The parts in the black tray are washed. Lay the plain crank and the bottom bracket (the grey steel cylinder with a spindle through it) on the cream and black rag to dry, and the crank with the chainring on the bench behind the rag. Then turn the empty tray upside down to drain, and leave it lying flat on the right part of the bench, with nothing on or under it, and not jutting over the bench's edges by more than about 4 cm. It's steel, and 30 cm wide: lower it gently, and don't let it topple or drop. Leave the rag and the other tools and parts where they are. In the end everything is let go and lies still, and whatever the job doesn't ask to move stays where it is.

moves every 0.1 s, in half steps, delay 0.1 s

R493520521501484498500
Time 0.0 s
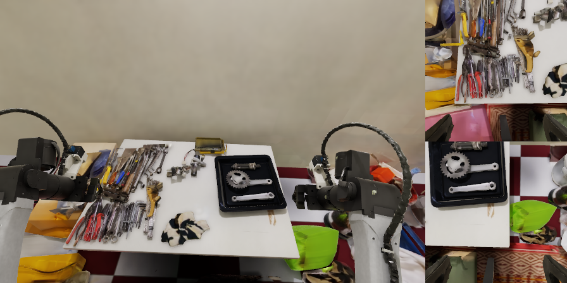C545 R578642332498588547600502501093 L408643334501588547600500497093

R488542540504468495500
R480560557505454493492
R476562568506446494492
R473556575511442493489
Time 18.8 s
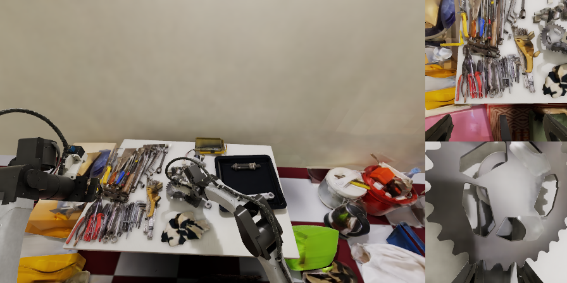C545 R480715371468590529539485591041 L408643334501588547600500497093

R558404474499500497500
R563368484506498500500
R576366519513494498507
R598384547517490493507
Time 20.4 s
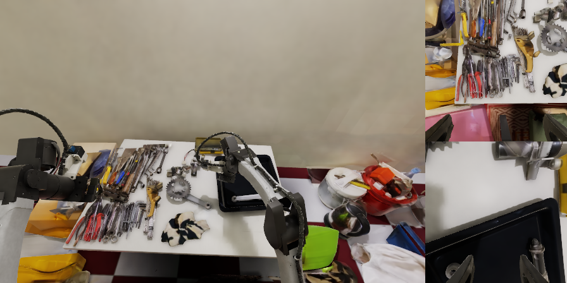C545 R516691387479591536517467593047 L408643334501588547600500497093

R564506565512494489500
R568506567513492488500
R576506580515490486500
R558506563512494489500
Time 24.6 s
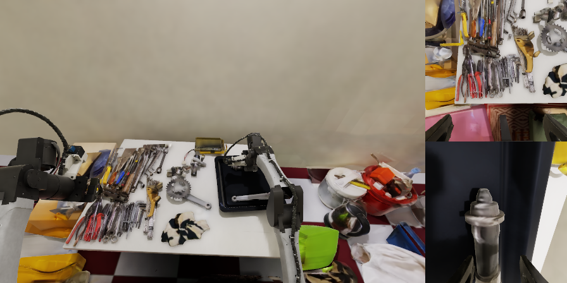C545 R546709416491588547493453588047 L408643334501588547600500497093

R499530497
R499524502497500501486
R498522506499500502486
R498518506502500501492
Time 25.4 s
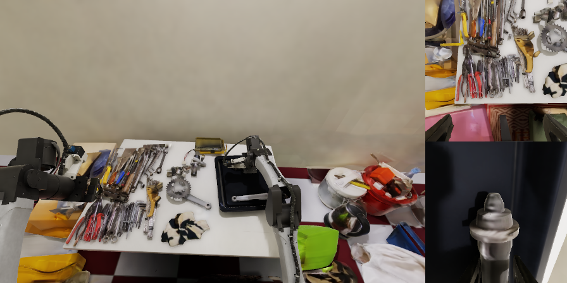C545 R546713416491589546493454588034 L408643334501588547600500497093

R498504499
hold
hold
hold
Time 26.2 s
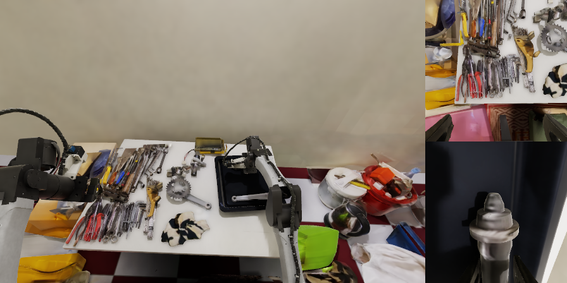C545 R546713417491588546493453588034 L408643334501588547600500497093

R501504498497500501466
R501504498497500501466
R501502498497500501471
R499502497497500501471
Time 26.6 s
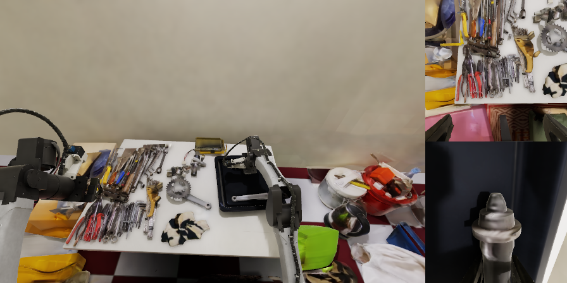C545 R546714417491588546494453588030 L408643334501588547600500497093

R499502497497500501471
R497486501502500501490
R497470503
R498440506510500501490
R499410510516500503490
R493372513524500504490
R485334512530498504490
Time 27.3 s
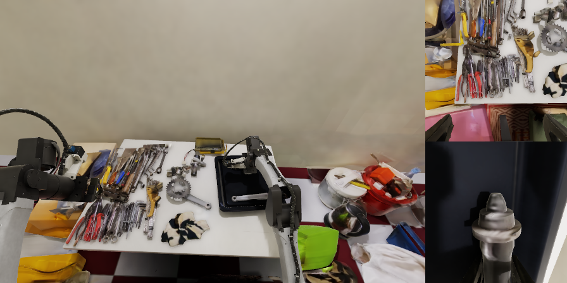C545 R546714416491588546494454588030 L408643334501588547600500497093

R486336514530498504490
R487344519532498505490
R465336515534494506490
R466358513530494504490
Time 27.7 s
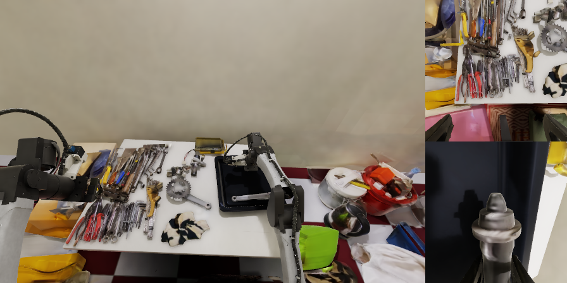C545 R546706416490587548494451587030 L408643334501588547600500497093

R444340508534490506490
R452350510532490505490
R464358511532494505490
R451362506530490504490
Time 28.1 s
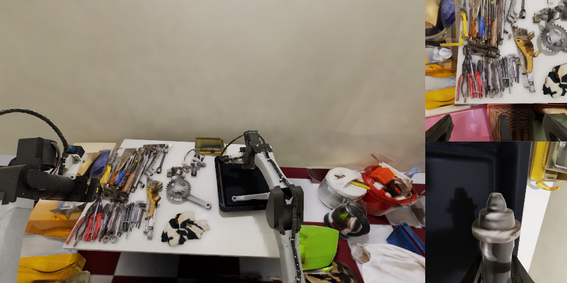C545 R541701415488586550492449585030 L408643334501588547600500497093

R434366502530488504490
R414364497530484506490
R426368499530486506490
R428372487528490506490
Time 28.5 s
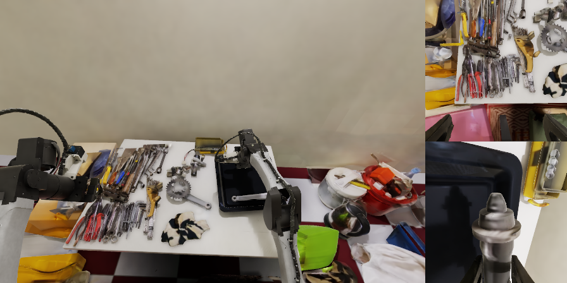C545 R533698414485585551487447584030 L408643334501588547600500497093

R433376478526496505490
R431380467526498505490
R441382481528500506490
R438388476525500507490
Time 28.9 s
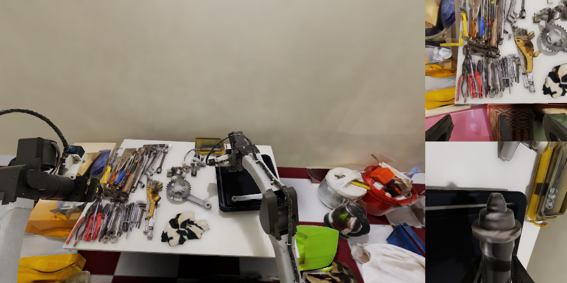C545 R523697407484586548483449585030 L408643334501588547600500497093

R442392473521500505490
R442398460518500504490
R451398470518500504490
R453402460516500503490
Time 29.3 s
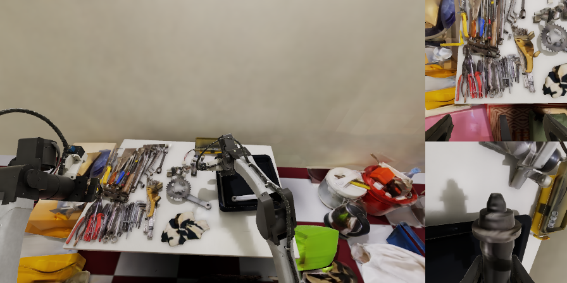C545 R514696400484587546481451585030 L408643334501588547600500497093

R454408452514500503490
R454412439509500503490
R459410454513500505490
R458412451513500505490
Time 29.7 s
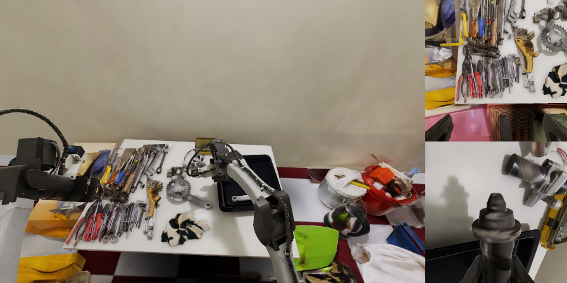C545 R506696391485590542479456587030 L408643334501588547600500497093

R457416447511500504490
R454422437508500503490
R462420451511500506490
R461424448509500505490
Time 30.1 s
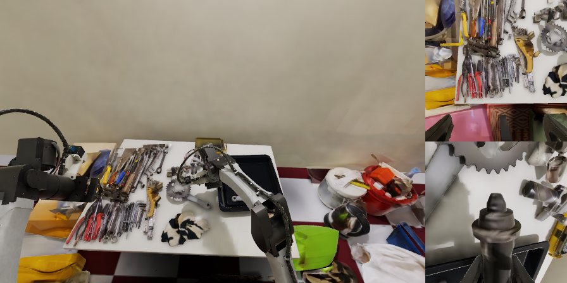C545 R499697381486592537477460589030 L408643334501588547600500497093

R463426444507500505490
R457428436507500505490
R463428444509498505490
R461434442507498505490
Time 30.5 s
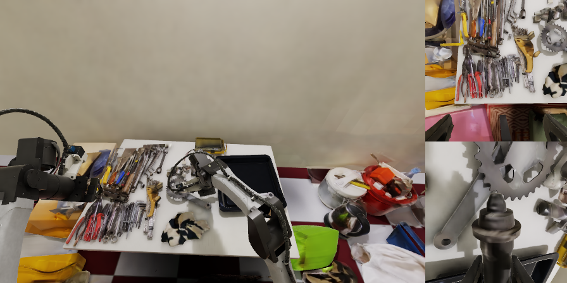C545 R493697371486594533475465590030 L408643334501588547600500497093

R461436444506500506490
R456442438504500506490
R466442447505500504490
R462448446505500504490
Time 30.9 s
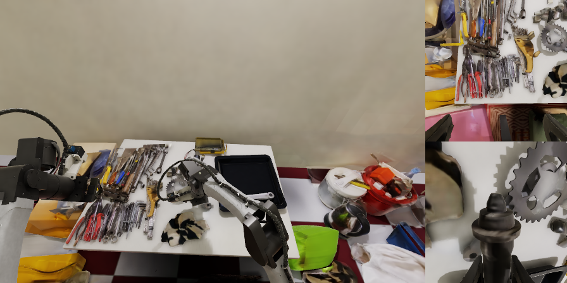C545 R486699361487595528473470591030 L408643334501588547600500497093

R461456448502500505490
R458466445502500505490
R464468453503500503490
R467478461501500503490
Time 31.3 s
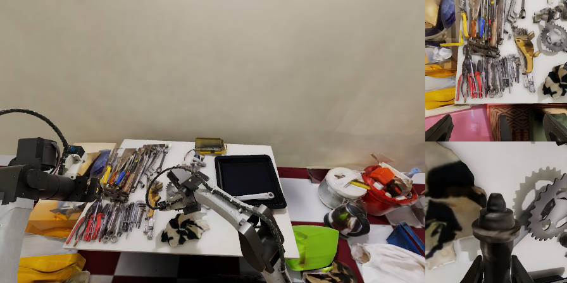C545 R479700352487596524471473592030 L408643334501588547600500497093

R472484471501500503490
R476492479
R477496481501500503490
R478496484
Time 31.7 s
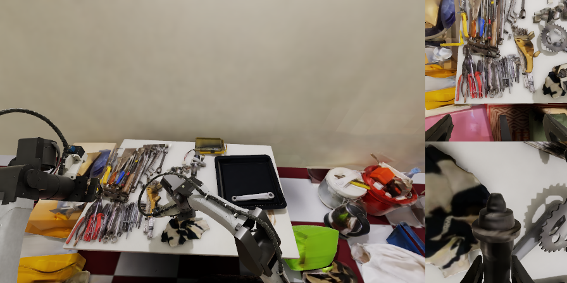C545 R476701347488597522471475592030 L408643334501588547600500497093

R481494487501498503490
R482492491
R482490491
R480490491503498503490
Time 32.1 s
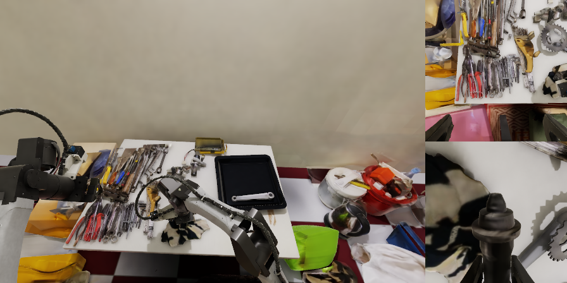C545 R474704345489597520471477593030 L408643334501588547600500497093

R478488490
R479486493
R482480496504498506490
R485474501504498506490
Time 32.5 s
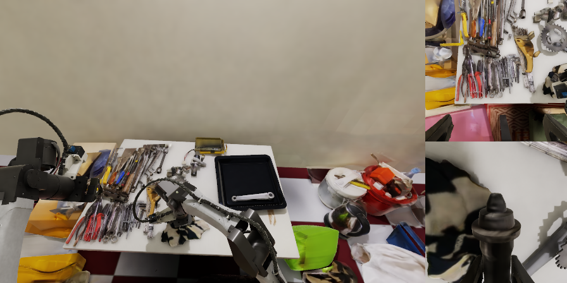C545 R473706343490598519470479593030 L408643334501588547600500497093

R487474502504498506490
R487472502504498506490
R486470504506498506490
R488470504506498506490
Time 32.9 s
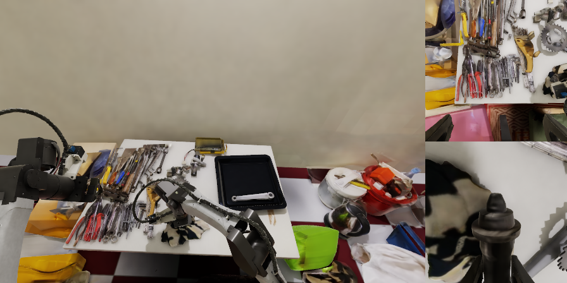C545 R473706343490598519470479593030 L408643334501588547600500497093

R489474502505498504490
R493476502505498504490
R495480502
R502486501
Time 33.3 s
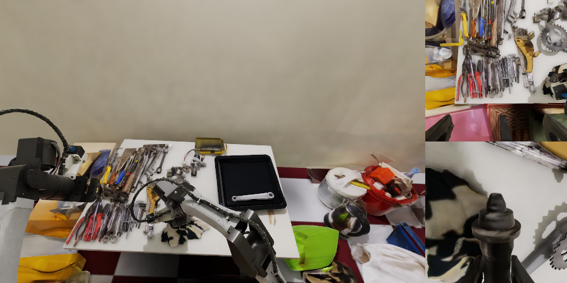C545 R471705343488597520470478593030 L408643334501588547600500497093

R504488501
R504488501
R504488501
R502490501
R502494501
hold
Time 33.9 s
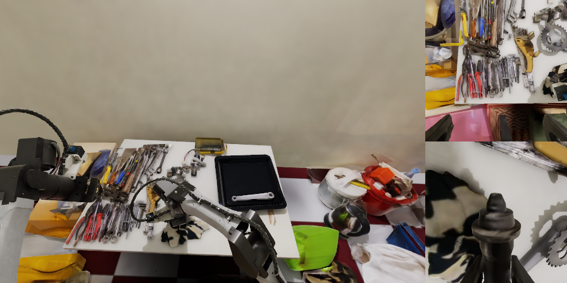C545 R471703343487597521470476592030 L408643334501588547600500497093

R503504499
R503506499
R503506499
R503504499
R502504501
hold
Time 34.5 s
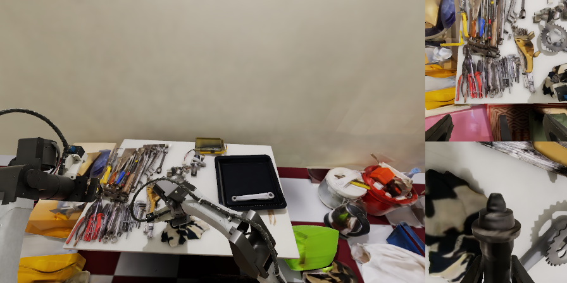C545 R471703343487597521470476592030 L408643334501588547600500497093

hold
R504516495
R505526493
R503530491
R497514497
R490504503504500506490
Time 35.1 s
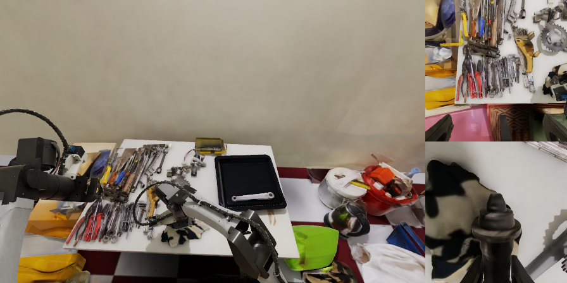C545 R473708341490598519469479593030 L408643334501588547600500497093

R488502504504500506490
R489502502504500506490
R489506502
R491508501
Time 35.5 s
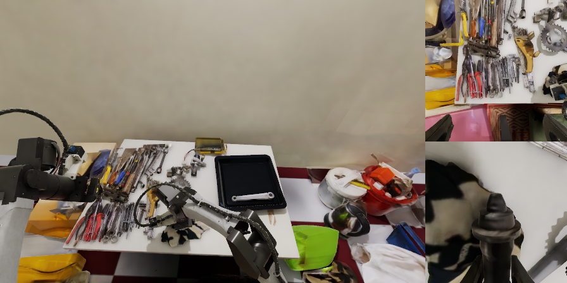C545 R473710341489597519469478593030 L408643334501588547600500497093

R491508501
R491510501
R492508499
R492506499
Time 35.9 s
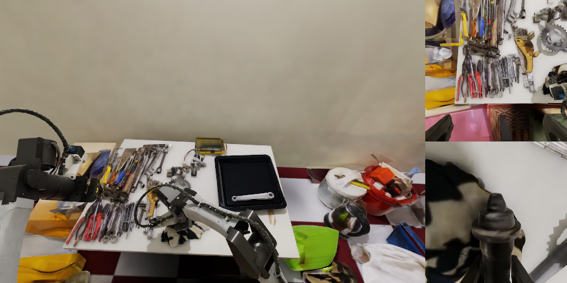C545 R473710342488597520470477592030 L408643334501588547600500497093

R492506499
R492506499
R494506500
R492506499
R494506500
R496506501
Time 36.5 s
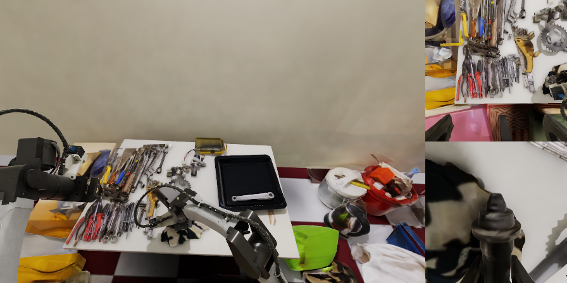C545 R472710342487597521470476592030 L408643334501588547600500497093

R498506499
R501506498
R501506498
R501506498
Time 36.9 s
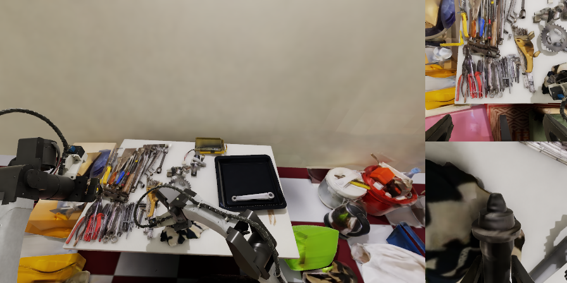C545 R472710342487597522470475592030 L408643334501588547600500497093

R501506498
R501506498
R501506498
R501506498
R501506498
R501504498
R501504498499500497517
R501506498499500497517
R501504498498500499516
R504506499
R506506500
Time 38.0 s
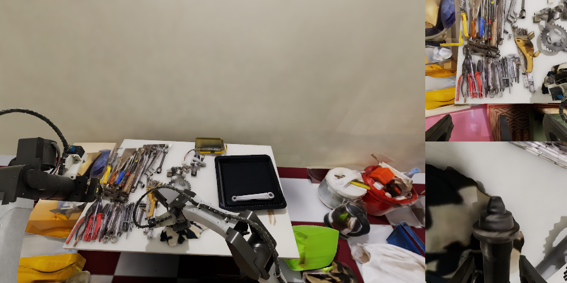C545 R471710342486597522470475592046 L408643334501588547600500497093

R506506500
R512468491
R519430483
R545398486496502499500
R568370494497504501500
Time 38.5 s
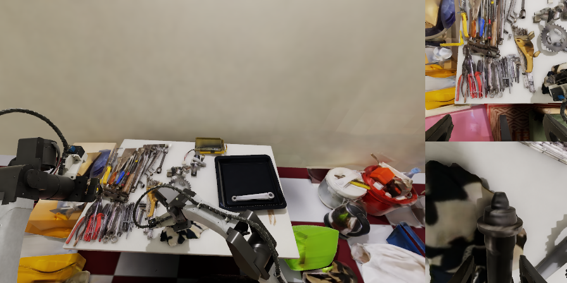C545 R473709341488597520469477592046 L408643334501588547600500497093

R586388509497506503500
R595422525494506504500
R598464529491506501500
R573494511491500497500
